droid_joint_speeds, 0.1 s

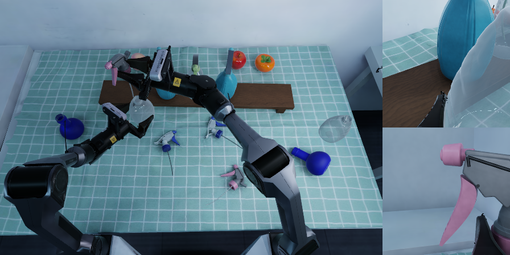R joints 32 129 -117 -68 -48 68, 434 162 359, 22 96 17, 97 -23 -1, 33. L joints 3 109 -42 50 -59 -25, 432 166 127, 76 -62 -20, -63 -78 1, 85. Camera 22 -18 857, 43 1 -90, -1 -100 -2

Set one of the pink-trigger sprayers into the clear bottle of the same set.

[-0.04, 0.05, 0.12, 0.16, -0.15, -0.34, 1.00, 0.00, 0.00, 0.00, 0.00, 0.00, 0.00, 0.55]
